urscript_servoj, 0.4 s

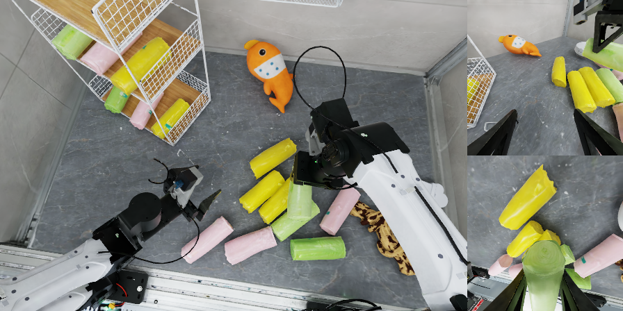R joints 22 104 88 -71 -10 22, 313 -144 125, -2 18 -98, 1 -98 -18, 40. L joints -38 74 15 38 1 1, 276 89 107, 73 -58 -36, -63 -78 0, 80. Camera 150 -3 723, 31 5 -95, 15 -99 0
servoj([0.3787, 1.8143, 1.5435, -1.2429, -0.1754, 0.3761]) # right
rq_move(138) # right
servoj([-0.6550, 1.2976, 0.2606, 0.6555, 0.0207, 0.0189]) # left
rq_move(24) # left

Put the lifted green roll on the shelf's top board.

servoj([0.4820, 1.6487, 1.3997, -1.2286, -0.0712, 1.0306]) # right
rq_move(168) # right
servoj([-1.1076, 1.2889, 0.3115, 0.6267, -0.3735, -0.1304]) # left
rq_move(22) # left
